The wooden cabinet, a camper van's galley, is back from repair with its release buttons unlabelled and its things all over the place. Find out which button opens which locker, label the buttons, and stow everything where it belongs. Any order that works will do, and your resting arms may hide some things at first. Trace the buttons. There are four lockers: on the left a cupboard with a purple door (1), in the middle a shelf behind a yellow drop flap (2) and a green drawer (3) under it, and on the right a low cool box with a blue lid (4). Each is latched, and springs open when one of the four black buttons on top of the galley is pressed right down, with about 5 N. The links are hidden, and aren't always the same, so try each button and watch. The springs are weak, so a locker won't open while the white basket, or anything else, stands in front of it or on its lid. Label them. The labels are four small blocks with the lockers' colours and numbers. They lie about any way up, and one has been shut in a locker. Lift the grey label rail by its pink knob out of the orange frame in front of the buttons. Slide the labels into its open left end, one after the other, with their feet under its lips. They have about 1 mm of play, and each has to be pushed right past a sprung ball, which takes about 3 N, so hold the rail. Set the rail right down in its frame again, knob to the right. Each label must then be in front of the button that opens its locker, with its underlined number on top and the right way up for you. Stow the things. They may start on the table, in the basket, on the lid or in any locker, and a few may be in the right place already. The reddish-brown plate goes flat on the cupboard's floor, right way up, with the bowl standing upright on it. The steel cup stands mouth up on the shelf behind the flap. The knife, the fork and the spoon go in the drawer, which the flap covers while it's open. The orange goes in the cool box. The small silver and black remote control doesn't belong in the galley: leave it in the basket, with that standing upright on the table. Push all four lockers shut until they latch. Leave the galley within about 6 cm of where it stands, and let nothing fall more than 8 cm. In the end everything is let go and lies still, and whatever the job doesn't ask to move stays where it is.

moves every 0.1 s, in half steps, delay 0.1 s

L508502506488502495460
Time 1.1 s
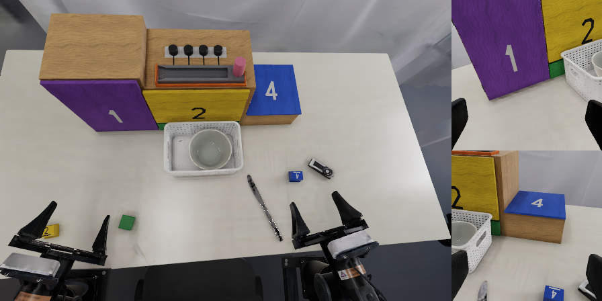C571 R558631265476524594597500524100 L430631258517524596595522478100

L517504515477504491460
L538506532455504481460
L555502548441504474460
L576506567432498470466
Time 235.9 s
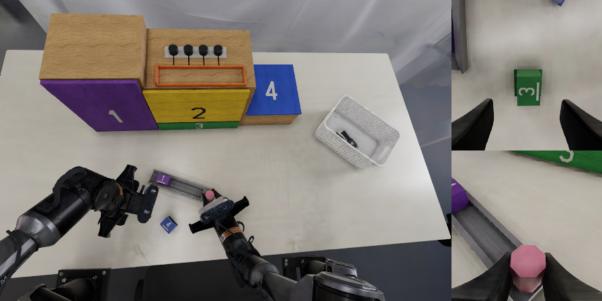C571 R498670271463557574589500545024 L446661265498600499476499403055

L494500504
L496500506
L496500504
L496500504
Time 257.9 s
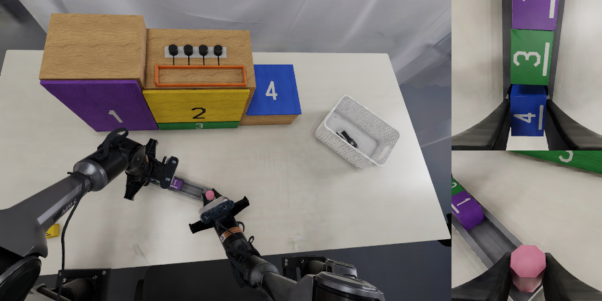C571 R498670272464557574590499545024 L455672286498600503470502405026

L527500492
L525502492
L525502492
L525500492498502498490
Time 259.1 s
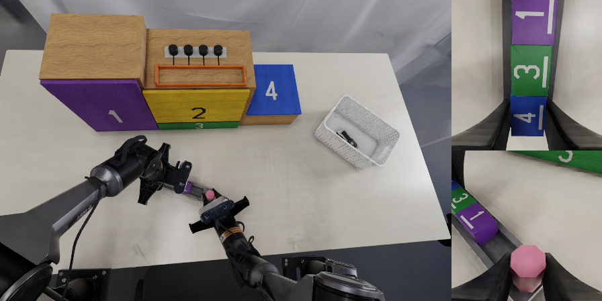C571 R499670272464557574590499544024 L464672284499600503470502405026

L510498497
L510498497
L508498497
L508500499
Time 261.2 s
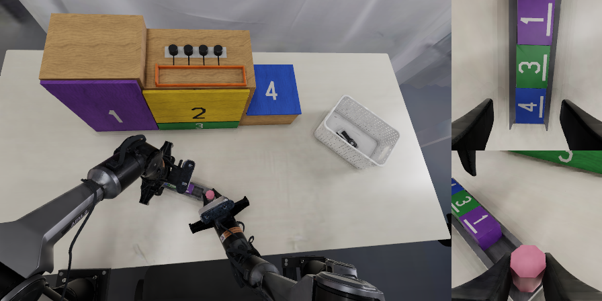C571 R499670272464557574590499544024 L466666283501600503469504405055

L455478479498490502500
L416492463496484504500
L387500447494482506500
L368500440494480508500
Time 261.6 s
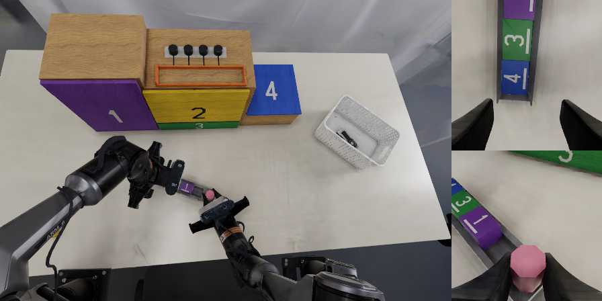C571 R499670272464557574590499544024 L458662280500600502475502403055

L362500437496478508500
L358500437497478510500
L356500437499478512500
L356500435501476514500
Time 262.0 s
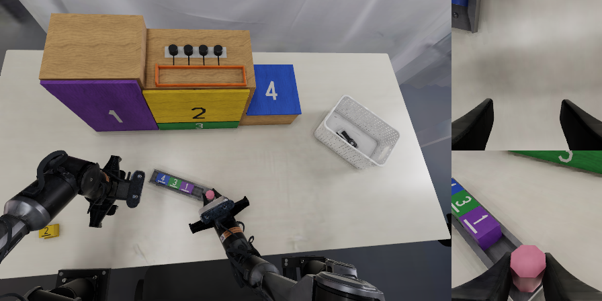C571 R499670272464557574590499544024 L435661269496600498489497401055

L358500433501476514500
L360502431503474516500
L362500431503474518500
L380500438503478516500
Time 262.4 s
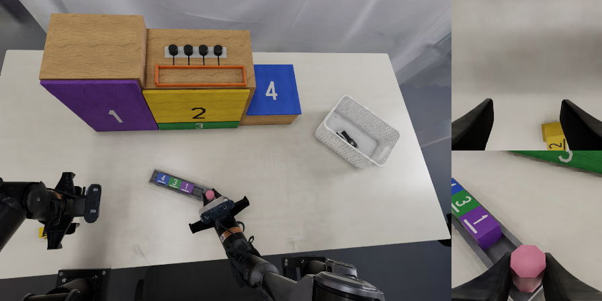C571 R499670272464557574590499544024 L412661258490599497506498400055

L397498445503482516500
L424500459503488512500
L444500470501492510500
L469500482500496506500
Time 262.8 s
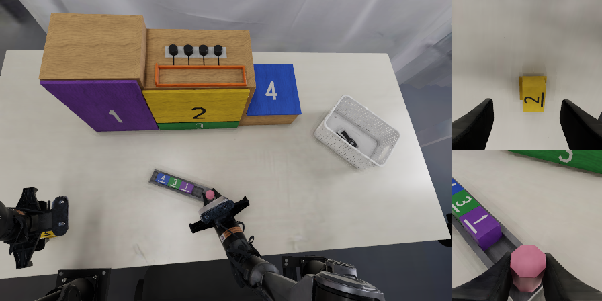C571 R499670272464557574590499544024 L396661250483599498518501402055

L485500491
L494500494
L496500496
L496500496
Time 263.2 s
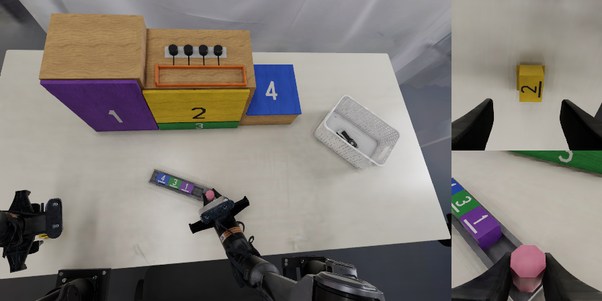C571 R499670272464557574590499544024 L394661248482598497519501402055

L496502496
L496502496
hold
hold
hold
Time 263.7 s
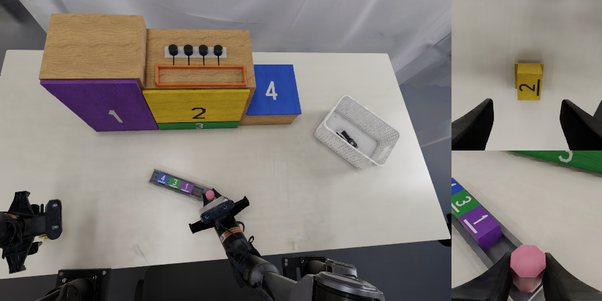C571 R499670272464557574590499544024 L393661248481598497519501402055

hold
L498522496
L498542494
L494554494
L492554496
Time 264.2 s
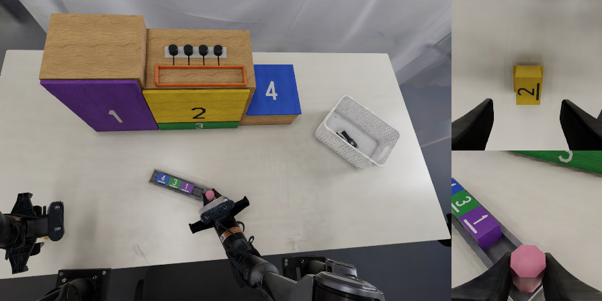C571 R499670272464557574590499544024 L393664247481598498518501402055

L492548499
L494544500
L496530500
L498518498
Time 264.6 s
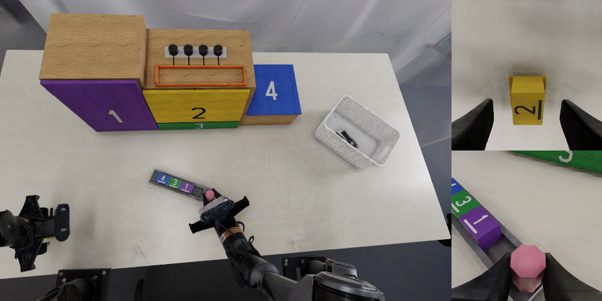C571 R499670272464557574590499544024 L392672247481598498517502401055

L500508498
L502506498
L502506496
L502506496
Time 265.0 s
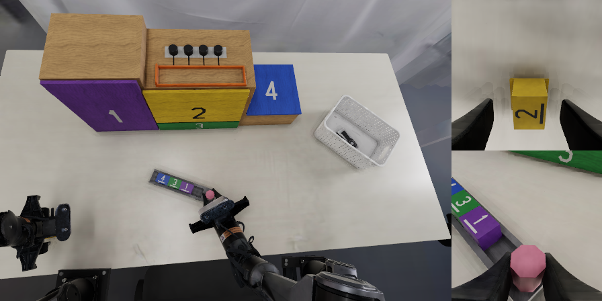C571 R499670272464557574590499544024 L392673247480598498517502402055

L502504498
hold
hold
hold
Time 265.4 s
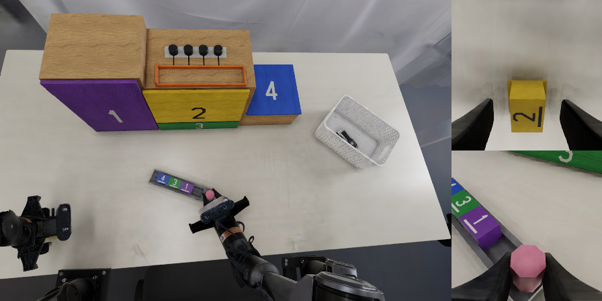C571 R499670272464557574590499544024 L392673247481598497518501402055

hold
L500500500500498500460
L500500500500498500460
L500500500500500500460
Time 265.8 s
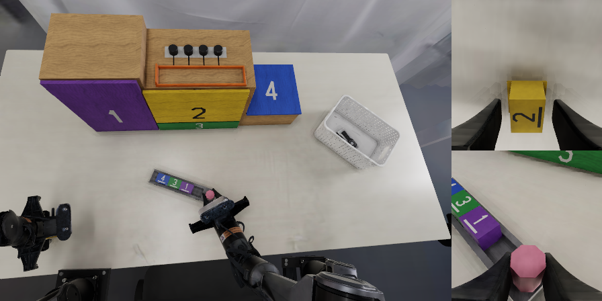C571 R499670272464557574590499544024 L392673247481598497519501402033

L500500500500500500475
L500500500500500500475
L500500500500500500475
L500480500
L498462500
L498452502
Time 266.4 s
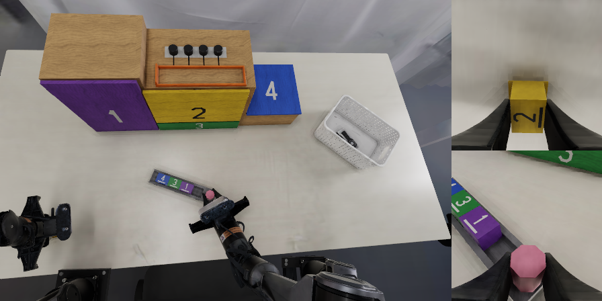C571 R499670272464557574590499544024 L392672247481598497519501402025

L500452502
L502468500
L502482500
L502490502
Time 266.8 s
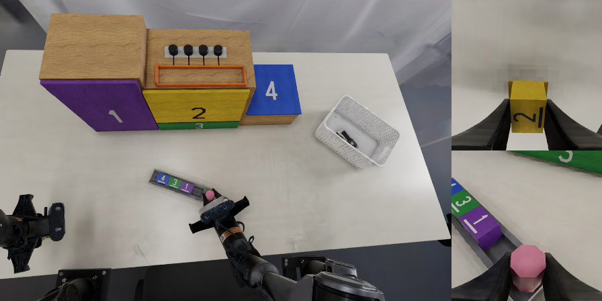C571 R499670272464557574590499544024 L391667247480598497518501402025

L502490502
L502490502
L500492504
L500494502
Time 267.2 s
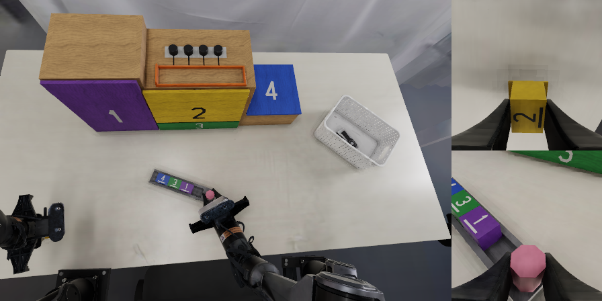C571 R499670272464557574590499544024 L392666247480598497519501402025

L500496502
hold
hold
hold
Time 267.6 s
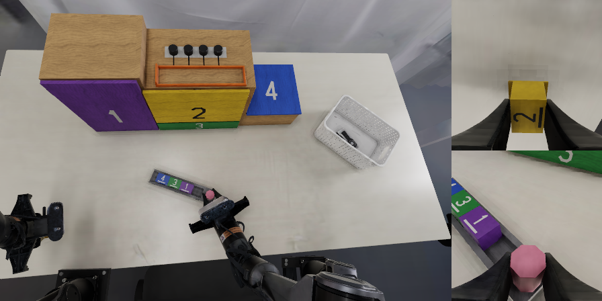C571 R499670272464557574590499545024 L392666247481598498519501402025

hold
L521500517500508498490
L540502535500514498490
L576502563498524496490
L603506581498528494490
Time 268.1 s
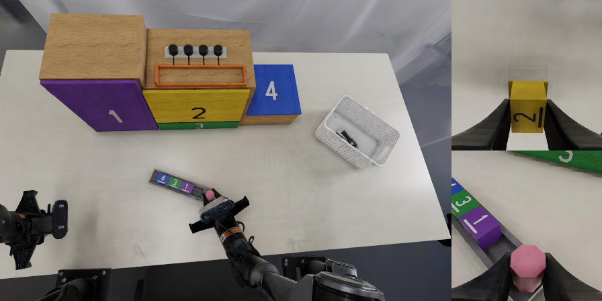C571 R499670272464557574590499545024 L395665251481598499513502401025

L621506590496532494490
L629508590498532496490
L631506588498530498490
L631508588500530500490
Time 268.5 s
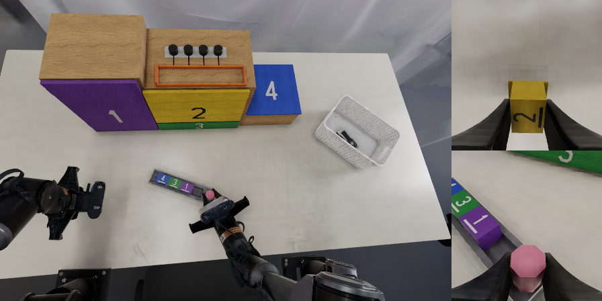C571 R499670272464557574590499545024 L414665266484599503493502400025

L627508584500528502490
L625510582502526504490
L610516569502522506490
L594522560504520506490
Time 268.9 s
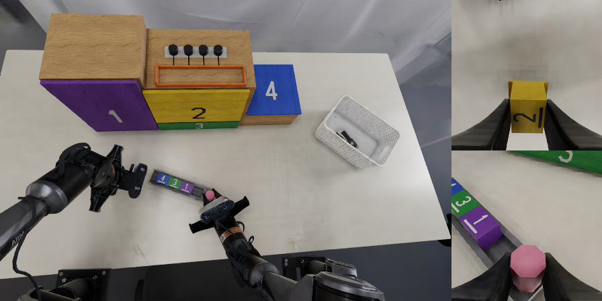C571 R499670272464557574590499545024 L436666282484599507477503403025

L566526540502514506490
L546526527500510506490
L523520513500506506490
L510512505
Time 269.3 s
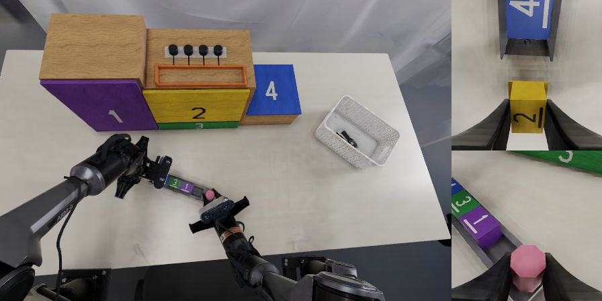C571 R499670272464557574590499545024 L447669289483598509470504405025

L502508500
L502506500
L502506500
L502506498
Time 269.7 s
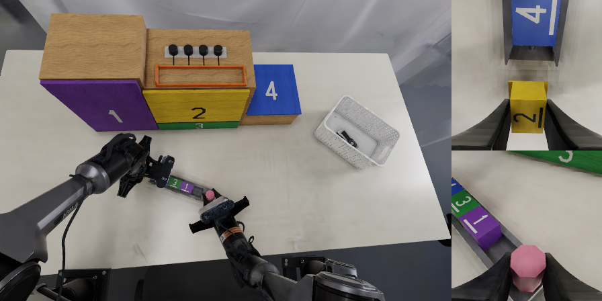C571 R499670272464557574590499545024 L448670289483598510469504405025

L500506498
hold
hold
hold
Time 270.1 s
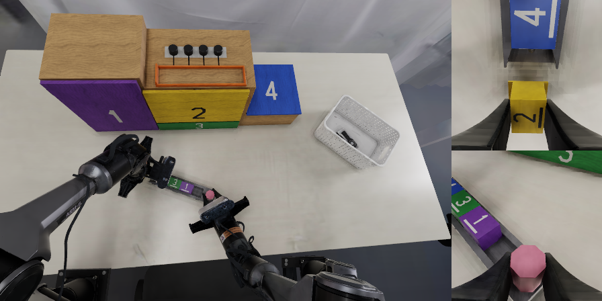C571 R499670272464557574590499545024 L448670289481598510469503405025

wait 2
L502502496
L504502494500502498490
L508504495
L512504493
L512502497
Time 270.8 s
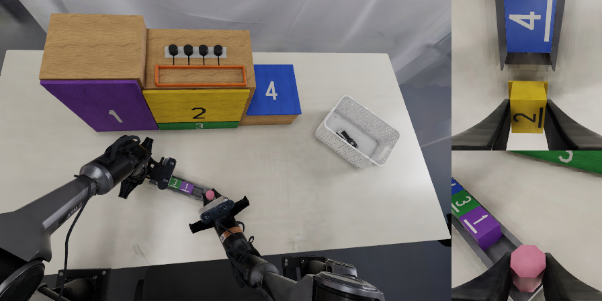C571 R499670272464557574590499545024 L448671288481598509468503405025

L514502497
L516504497
L514504497
L514504497
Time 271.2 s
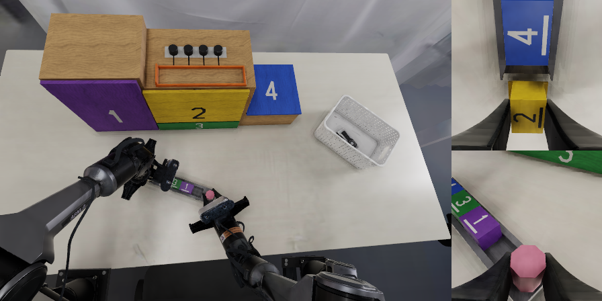C571 R499670272464557574590499545024 L450671288481598509467503406025

L516502497500500496490
L514502499
L516500499
L520500497
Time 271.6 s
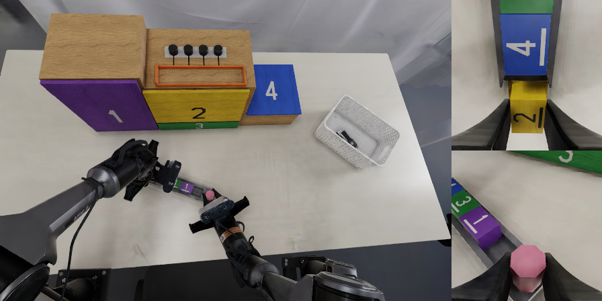C571 R499670272464557574590499545024 L451671287481598509467503406025

L522500497
L522500495
L522500493498498496490
L520500493
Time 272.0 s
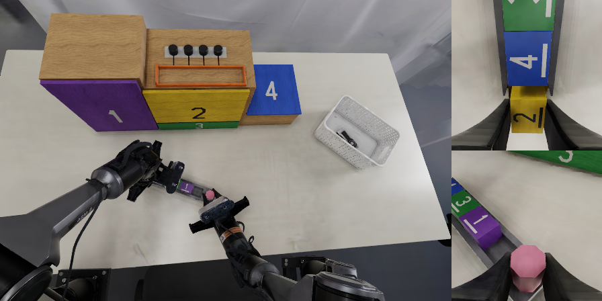C571 R499670272464557574590499545024 L454671287482598510466503406025

L524500494
L529500492
L529502492498498494490
L525502492498496494490
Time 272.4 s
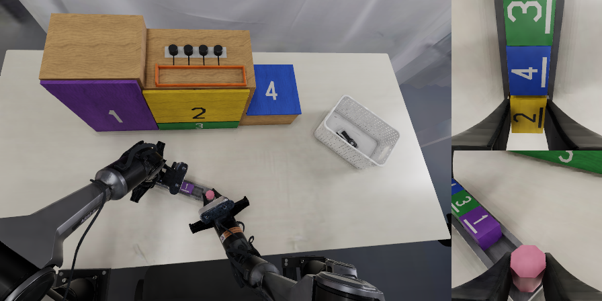C571 R499670272464557574590499545024 L456671286482598510466503406025

L525500492
L525500492
L525500492
L525500492
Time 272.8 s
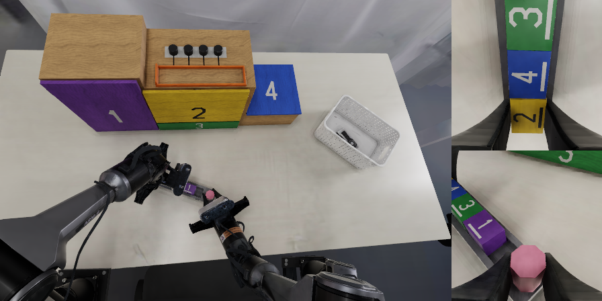C571 R499670272464557574590499545024 L459671285483598510467504406025

L524500494
L525500492
L527500492
L525500492
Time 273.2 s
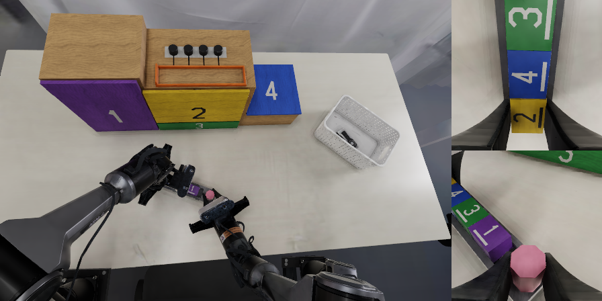C571 R499670272464557574590499545024 L461671284483598510467503406025

L525500492
L525498492498498494490
L522498493
L516498497
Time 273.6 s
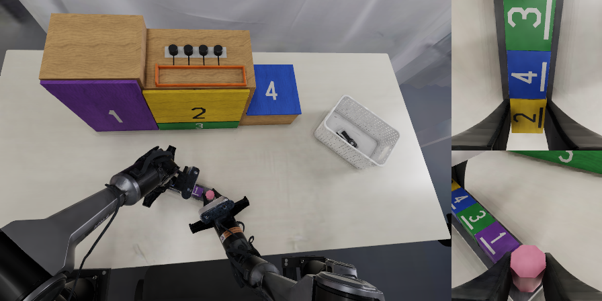C571 R499670272464557574590499545024 L463671283483598510467503406025

L516498497
L516498497
L516498497
L516498497
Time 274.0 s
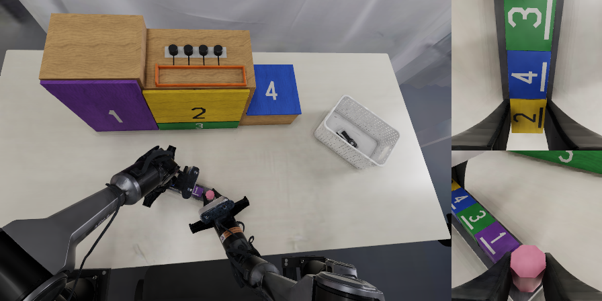C571 R499670272464557574590499545024 L463671283483598509467503406025

L514498497
L514498497
L514498497
L512498497500500496519
L514498497500500496519
L514498497500500496516
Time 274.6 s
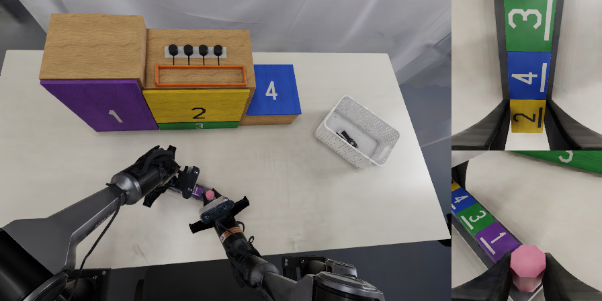C571 R499670272464557574590499545024 L465671283484598508467503406034

hold
L487500509
L488500507
L490500507
L494476504
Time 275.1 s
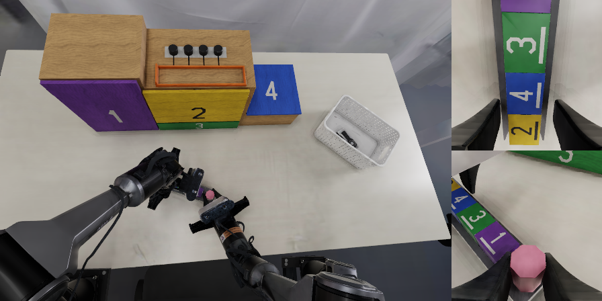C571 R499670272464557574590499545024 L467671282485599508468503405043

L500454500
L504438498502496498500
L502434494500494498500
R501484514498498502490 L493440490503474490500
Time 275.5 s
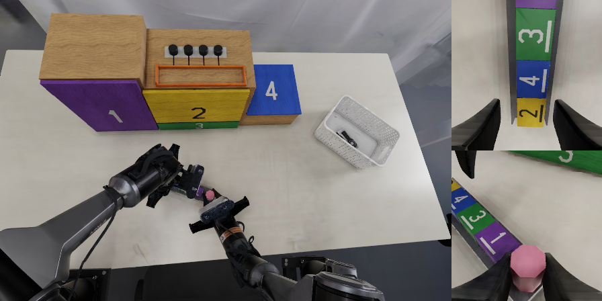C571 R499670272464557574590499545024 L467665283486599510468505405043

R504468526496496502490 L485446483505456482500
R509432551496492504490 L470444474510436475500
R514404569500488504490 L454442467512424473500
R517366587505488508490 L448440465514420469500
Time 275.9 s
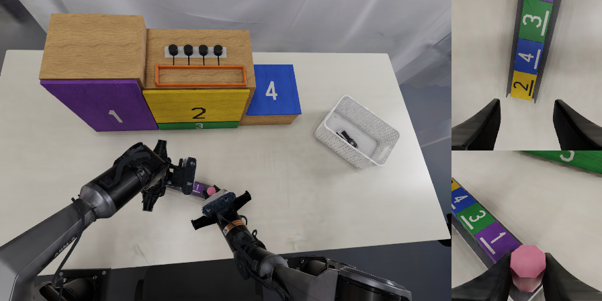C571 R500667274463563568587500549024 L464655281492599512492512401043

R512334601513486515490 L448438467514418467500
R505306611521486519490 L450438467516418465500
R507292615523484521490 L450440467516418463500
R515290611523484521490 L450440467516420461500
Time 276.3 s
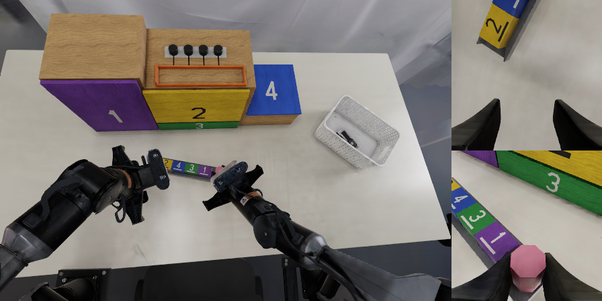C571 R505651286456566561581501558024 L454644275501598521538519409043

R523290608521484519490 L450442467516420461500
R531292606523484519490 L452442467517422459500
R536294604523486521490 L452444467517424459500
R537304617527492522490 L460452471516434463500
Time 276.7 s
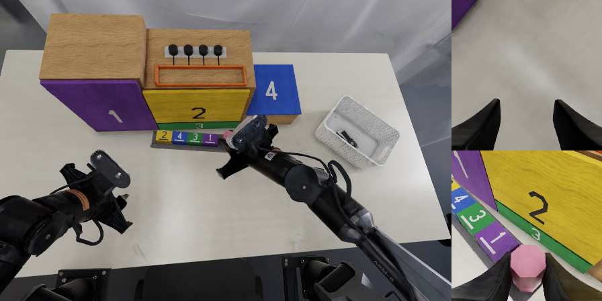C571 R508627302444562556572503569024 L445634269509594534576515437043

R536316627527498524490 L466460474514444467500
R535354638529502516490 L475474478510458475500
R533382644532504506490 L483482483505470480500
R525410618536502496490 L493492490501482488500
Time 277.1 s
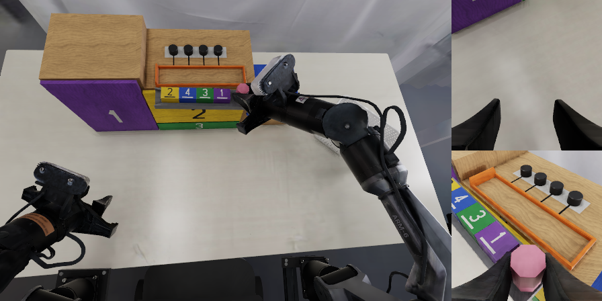C571 R513609322437554556567501575024 L439627266512588546593506464043

R518422589539500490490 L497498492499492492500
R509444551532500494490 L501502492498496496500
R500460530524504500490 L501504492
R497472520518508505490 L502504494
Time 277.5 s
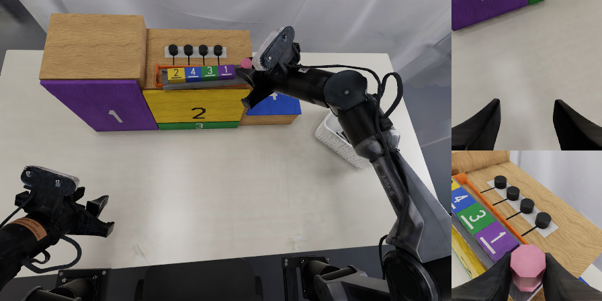C571 R514608334438553558562488578024 L438626265513587548595503469043

R497484518516510507490 L500504494
R501482518514510507490 L502502496
R503476516514510505490 L502502496
R507472516512510503490
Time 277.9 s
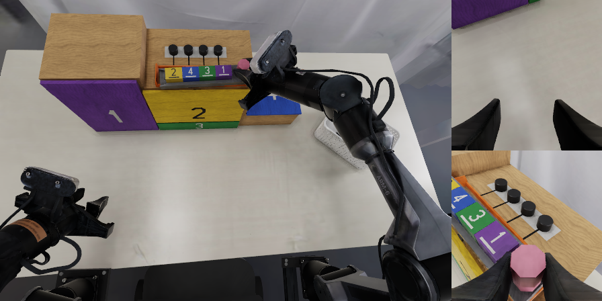C571 R513609334436550559562488577024 L438627265513587548595503470043

R507470516512510501490
R509470517512510501490
R509470517512510501490
R511472515510508501490
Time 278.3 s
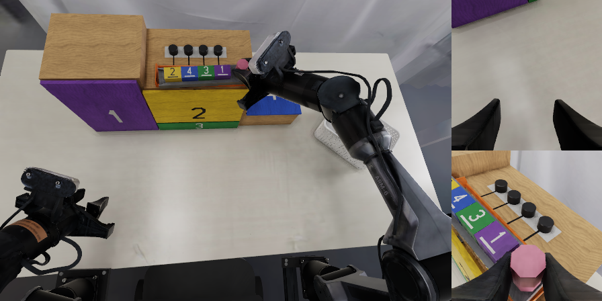C571 R512609334437549560563487577024 L438627265513587547595502470043

R509474511508506501490
R511478511506506500490
R509478509506506502490
R509482509504506502490
